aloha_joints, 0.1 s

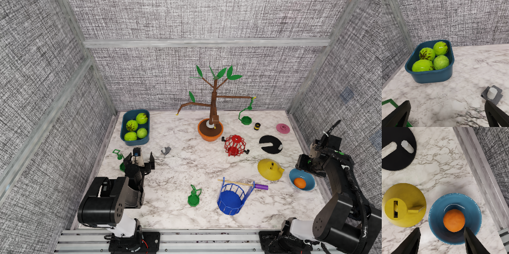R joints -28 76 56 -47 -2 -2, 267 -439 124, 35 -15 -92, -43 -90 -2, 58. L joints 0 90 9 70 -6 4, 354 320 109, 98 10 -19, 8 -99 -9, 93. Camera -123 70 887, 64 0 -77, 0 -100 -1
[0.000, 1.563, 0.155, 1.218, -0.103, 0.073, 1.00, -0.486, 1.333, 0.975, -0.828, -0.037, -0.031, 0.62]

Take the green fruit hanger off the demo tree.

[0.000, 1.563, 0.155, 1.218, -0.103, 0.073, 1.00, -0.429, 1.306, 1.045, -0.819, -0.193, -0.119, 0.54]
